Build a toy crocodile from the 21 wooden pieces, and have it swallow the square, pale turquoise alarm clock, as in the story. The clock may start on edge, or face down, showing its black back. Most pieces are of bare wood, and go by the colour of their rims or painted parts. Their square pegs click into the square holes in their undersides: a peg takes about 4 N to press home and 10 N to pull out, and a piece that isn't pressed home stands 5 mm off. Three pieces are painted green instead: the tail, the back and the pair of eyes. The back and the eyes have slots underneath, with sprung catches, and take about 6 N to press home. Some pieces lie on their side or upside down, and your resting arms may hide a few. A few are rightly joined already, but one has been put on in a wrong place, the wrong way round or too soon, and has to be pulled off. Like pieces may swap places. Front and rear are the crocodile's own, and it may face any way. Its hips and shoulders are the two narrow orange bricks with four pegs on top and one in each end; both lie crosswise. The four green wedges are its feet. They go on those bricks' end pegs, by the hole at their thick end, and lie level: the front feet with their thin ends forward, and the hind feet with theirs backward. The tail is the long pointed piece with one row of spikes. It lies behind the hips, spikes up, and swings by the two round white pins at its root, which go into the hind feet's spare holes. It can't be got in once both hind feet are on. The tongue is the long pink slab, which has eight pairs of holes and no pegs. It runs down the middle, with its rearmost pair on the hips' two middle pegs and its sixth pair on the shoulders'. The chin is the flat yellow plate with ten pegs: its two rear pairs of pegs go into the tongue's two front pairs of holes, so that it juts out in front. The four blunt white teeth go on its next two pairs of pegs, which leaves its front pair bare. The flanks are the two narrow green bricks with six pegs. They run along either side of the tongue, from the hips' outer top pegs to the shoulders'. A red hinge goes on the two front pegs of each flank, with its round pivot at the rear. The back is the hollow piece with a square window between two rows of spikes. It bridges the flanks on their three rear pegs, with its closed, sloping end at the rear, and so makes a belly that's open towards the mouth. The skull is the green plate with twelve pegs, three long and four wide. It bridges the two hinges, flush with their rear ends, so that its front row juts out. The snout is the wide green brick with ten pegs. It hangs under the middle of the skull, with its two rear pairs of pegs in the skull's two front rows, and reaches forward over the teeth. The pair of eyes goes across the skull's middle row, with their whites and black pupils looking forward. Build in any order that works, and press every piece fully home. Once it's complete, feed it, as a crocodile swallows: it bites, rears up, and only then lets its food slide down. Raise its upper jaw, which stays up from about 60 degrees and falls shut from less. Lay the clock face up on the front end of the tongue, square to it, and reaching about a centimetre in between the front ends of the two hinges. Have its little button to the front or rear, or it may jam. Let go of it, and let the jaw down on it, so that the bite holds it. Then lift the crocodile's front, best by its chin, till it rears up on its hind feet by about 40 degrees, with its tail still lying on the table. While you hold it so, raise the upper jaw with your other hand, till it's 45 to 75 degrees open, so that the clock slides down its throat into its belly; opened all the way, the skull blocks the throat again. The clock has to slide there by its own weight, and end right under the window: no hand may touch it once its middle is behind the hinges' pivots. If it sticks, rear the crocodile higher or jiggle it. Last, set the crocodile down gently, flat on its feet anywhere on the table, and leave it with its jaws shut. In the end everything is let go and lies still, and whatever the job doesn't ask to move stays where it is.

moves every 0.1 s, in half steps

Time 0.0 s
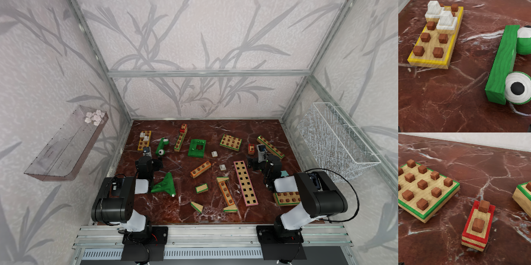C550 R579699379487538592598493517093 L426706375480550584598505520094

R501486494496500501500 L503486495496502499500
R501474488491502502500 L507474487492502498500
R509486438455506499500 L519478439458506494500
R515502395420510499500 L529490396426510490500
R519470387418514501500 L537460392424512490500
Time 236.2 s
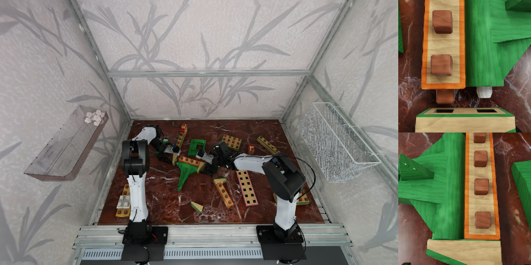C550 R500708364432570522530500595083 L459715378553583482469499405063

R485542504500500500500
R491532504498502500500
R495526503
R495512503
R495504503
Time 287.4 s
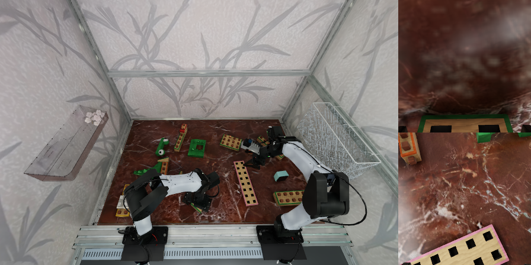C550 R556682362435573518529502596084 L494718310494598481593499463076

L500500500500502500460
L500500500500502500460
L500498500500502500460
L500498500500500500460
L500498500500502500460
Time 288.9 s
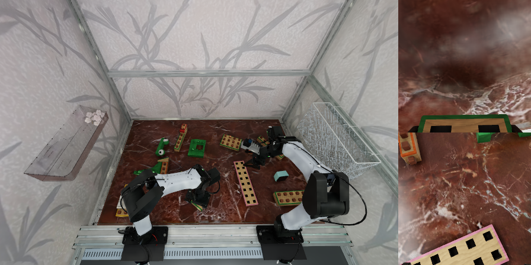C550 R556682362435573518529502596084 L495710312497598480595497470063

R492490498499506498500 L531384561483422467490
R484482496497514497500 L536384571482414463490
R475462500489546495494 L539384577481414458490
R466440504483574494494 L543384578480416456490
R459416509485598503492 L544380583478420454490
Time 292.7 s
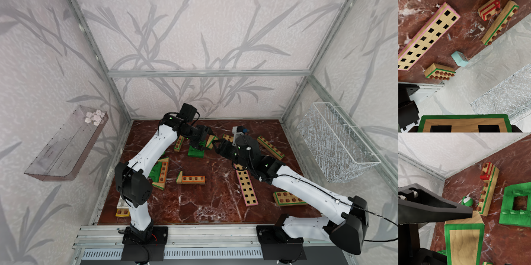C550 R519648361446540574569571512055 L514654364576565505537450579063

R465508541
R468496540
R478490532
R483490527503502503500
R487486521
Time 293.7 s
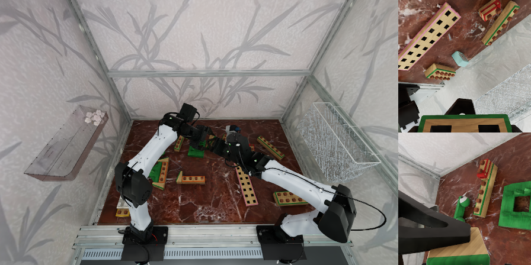C550 R514651366447542573570570511055 L514654364576565505537451579063

R495484511
R498492508
R501498504
hold
hold
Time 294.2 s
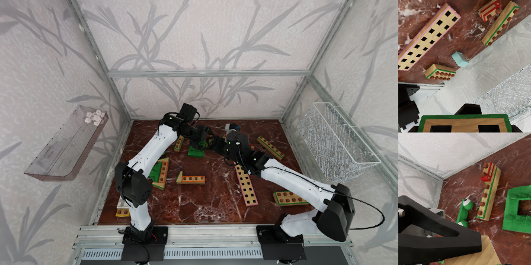C550 R513650367446541574570571511055 L514654364576565505537451579063

R501500502500500500460
R500500500500500500460
R500500500500500500464
R498500500500498500469
R498500500500498500469
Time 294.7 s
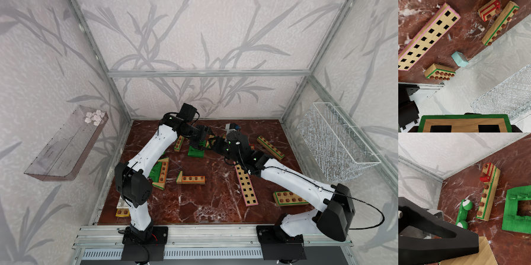C550 R514650367447541574569571511032 L514654364576565505537451579063

R498500500500498500469
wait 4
L498502500500500500518
L498502501499500498518
L490496500500500498516
L484484500
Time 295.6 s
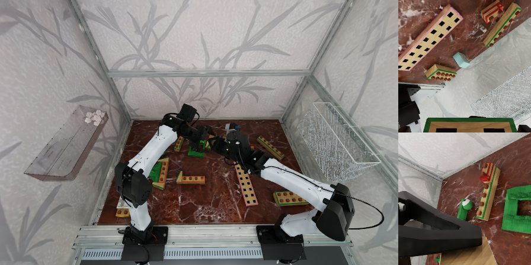C550 R514650367446541574570571511032 L513655364576565505537452580079

L463468491500502498500
L447456481498506500500
R500500498 L425442469497512497500
R503502497501500496490 L411432460497516495500
R501520486499492485490 L404432464499514494500
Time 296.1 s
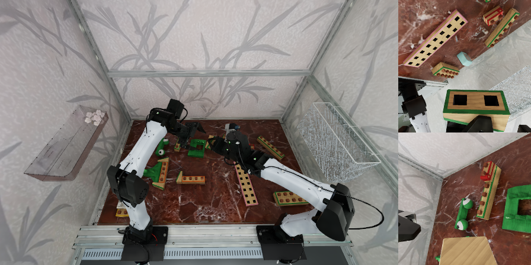C550 R513650367446541573570571512032 L499648363575566504537454580079

R502538474498486475490 L405434475503510495500
R499568452494474457490 L428444493508506494500
R498594432489464444490 L449456506508502494500
R492614414487454435490 L480480507504502493500
R492626405484450430490 L497496505499504494500
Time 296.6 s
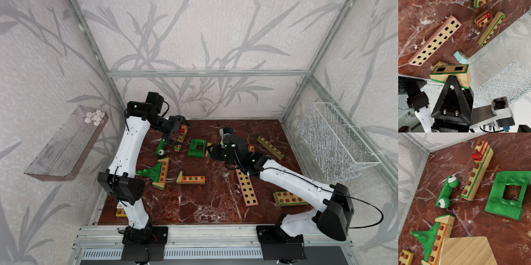C550 R511658360446554564581553524032 L486638363575565509535448578079

R494634404484446430490 L505504505497506495500
R496638404484446428490 L507506506497504495500
R499636403484444430490 L506504508497504495500
R501632403484442432490 L506504508497504495500
R503628404483440434490 L506504510
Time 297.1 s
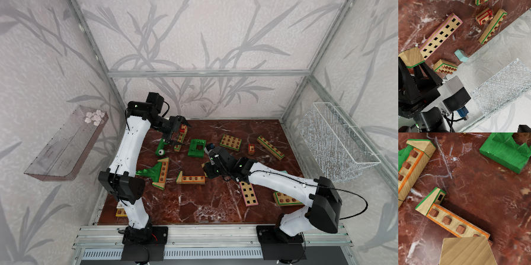C550 R506679345453578542583522550032 L486639363576564507536449578079

R505620404485440437490 L504502507
R502612406486438441490 L501496502
R502606408485438443490 L500494500
R500602414484442447490 L498494500
R499600418483444451490
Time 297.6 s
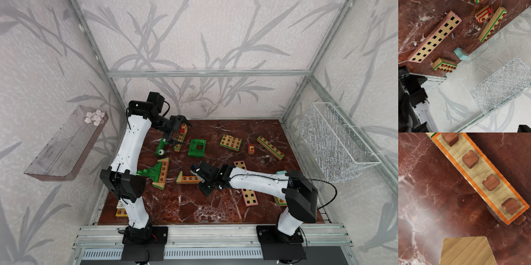C550 R500700330470593522563502578032 L486638364577563507536448578079

R502590431485458461490
R505580444487470470490
R514558460491484477490
R517540471492492484490
R518524478495496488490
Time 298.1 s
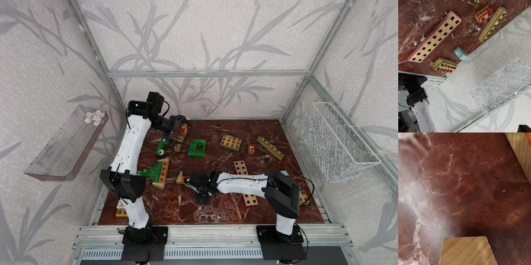C550 R498711324479597514550499586032 L486638364577563507536448578079

R519516482494498490490
R519516482494500490490
R521516482494500490490
R521516482494500490490
R521516480494500490490
R521516482494500490490
R521516482494500490490
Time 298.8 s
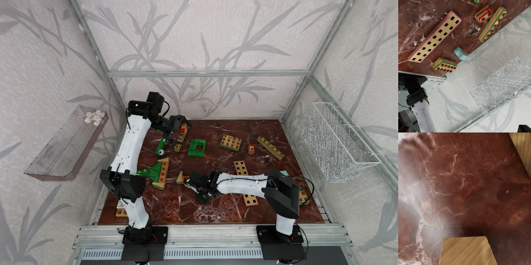C550 R498712323479597513549499587032 L486638364577563507536448578079

R520514486494500490490
R516512492496500493490
R509506496
R504502499
hold
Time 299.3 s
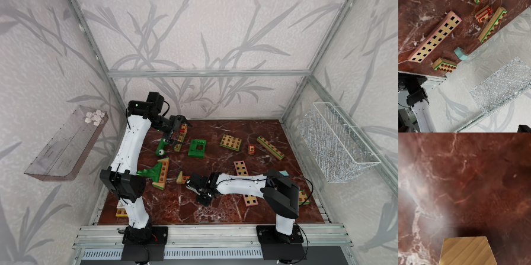C550 R501713321483598511549499587032 L486638364577563507536448578079

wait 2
R495502505505504503490
R489506510509506506490
R490512508509506506490
R488514507509504506490
R492510506509504504490
R496508507506502501490
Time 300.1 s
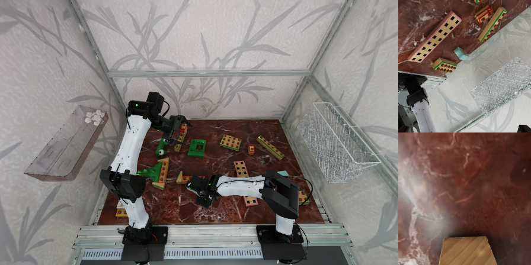C550 R501716320482598512550499586032 L486638364577563507536448578079

R496500509506502501490
R494498507
R494498509
R494498509
R494498509
R494498507
R494498509
R494498507
R494498507
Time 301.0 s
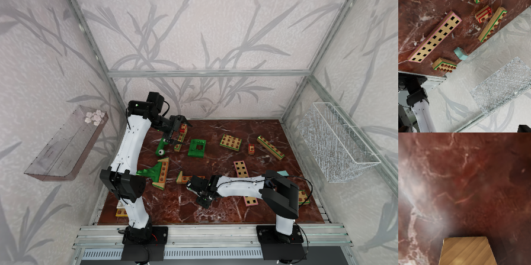C550 R501716320483598513551498586031 L486638364577563507536448578079

R494498507
R494498507
R497498505
R497498503
R498498501
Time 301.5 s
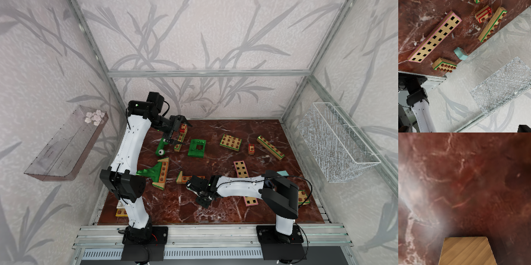C550 R500716321482597515551497586031 L486638364577563507536448578079

hold
hold
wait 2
R500500500500500500522
R500502502502500500522
R500490502502500500520
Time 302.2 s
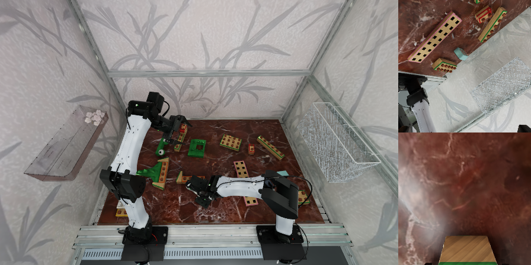C550 R500716321482597515551497586052 L486638364577563507536448578079

R502480500
R510458494494510499500
R517438490490518498500
R515430487477544501505
R516432483467564502505
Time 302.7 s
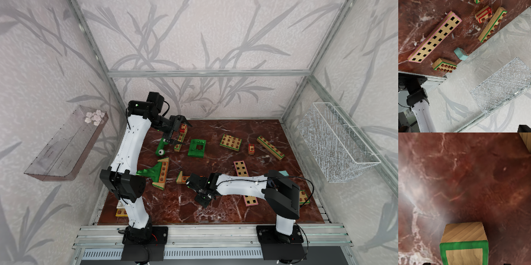C550 R501711321485598513560499580055 L486638364577563507536448578079

R516446483458582502508
R520460484451594500506
R521470482447598497509
R517476480446600495506
R515482479445600489508
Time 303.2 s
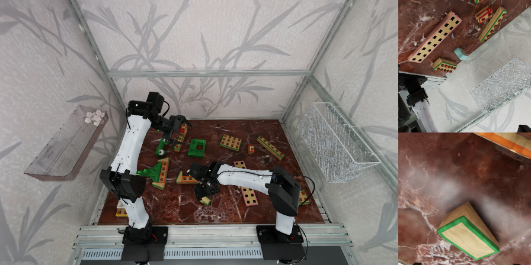C550 R503705323485599497593515534069 L486638364577563507536448578079

R515484479444600486506
R513482481444598484508
R512480482445598482506
R509482488448592483508
R506484491452586484505
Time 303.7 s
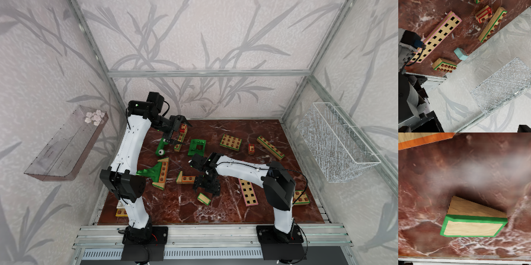C550 R505703324483596479596511473082 L486638364577563507536448578079

R504498493462566487505
R499508496471548491500
R502516490479526493500
R505518489487510495500
R507512489490504498500
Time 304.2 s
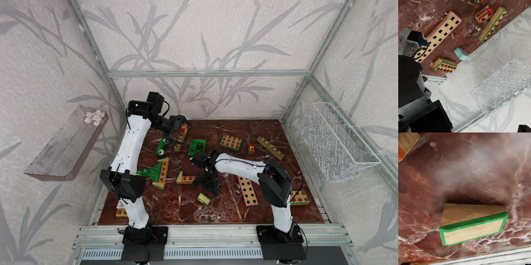C550 R505705324481594473587503451085 L486638364577563507536448578079

R509508490492502498500
R509506488492502498500
R511506488493502496500
R511506488491502496500
R511504488491502496500
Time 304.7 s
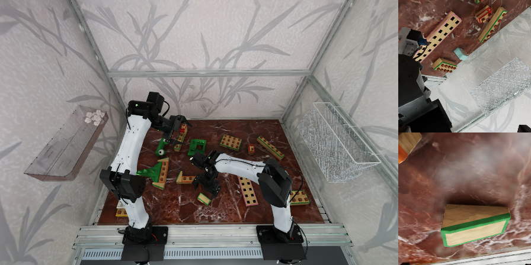C550 R505705324481594472587503451085 L486638364577563507536448578079

R511504488493502496500
R513504491493502496500
R510504492495500497500
R505500497
hold
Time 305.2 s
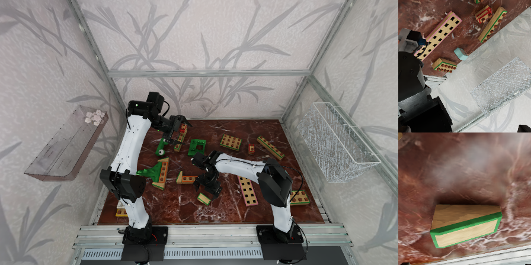C550 R506706323482593469587500450085 L486638364577563507536448578079

hold
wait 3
R491508504503502503500
R482518508504502507500
R480536505504502507500
R482550500503504505500
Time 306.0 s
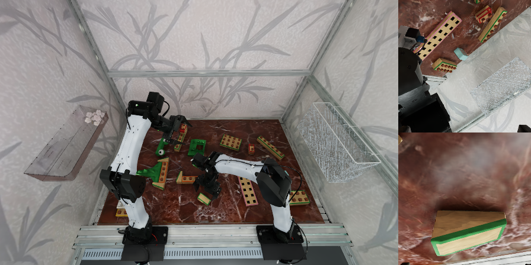C550 R506709323481593470586501450085 L486638364577563507536448578079

R487552495
R489546495501502502500
R489532493
R492524492502498500500
R492514492
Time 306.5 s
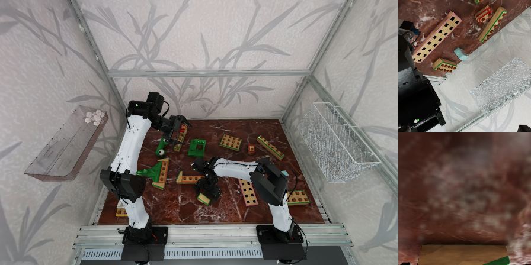C550 R506716322482593469586499449085 L486638364577563507536448578079

R491508494
R493504496
R492502498
R492502498
R492502498
R494502499
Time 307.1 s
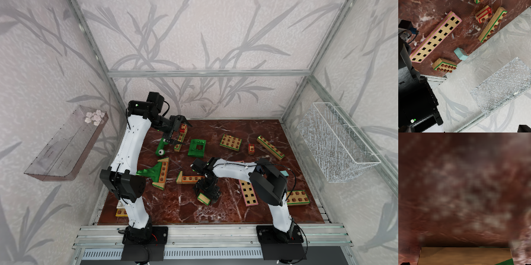C550 R505717321482593469586500449085 L486638364577563507536448578079

hold
hold
hold
hold
R502500500500500500460
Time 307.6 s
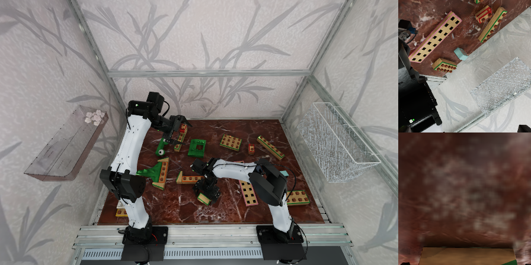C550 R505717321482593469586500449076 L486638364577563507536448578079

R502500500500500500460
R502500500500500500460
R502500500500500500460
R502500500500500500460
R502500500500500500460
